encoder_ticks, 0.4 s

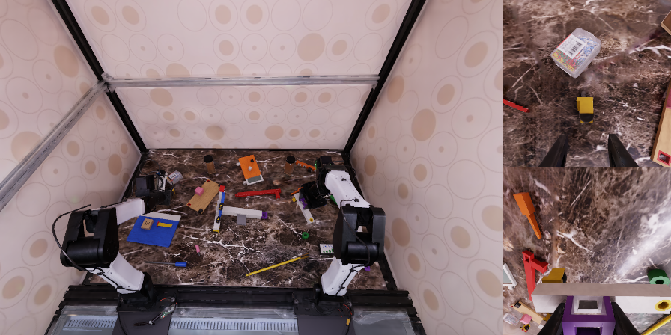R joints -2 100 77 -60 -15 64, 343 -273 106, 13 25 -96, -90 -38 -22, 38. L joints 5 96 46 1 5 8, 411 333 60, 67 -2 -74, -4 -100 -2, 40. Camera -121 -72 885, 64 2 -77, 2 -100 -1
2025,3183,2921,1365,1881,2781,38,2109,3137,2576,2063,2106,2134,40

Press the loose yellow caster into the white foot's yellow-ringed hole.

2025,3183,2921,1365,1881,2781,0,2108,3222,2607,2116,2110,2131,41
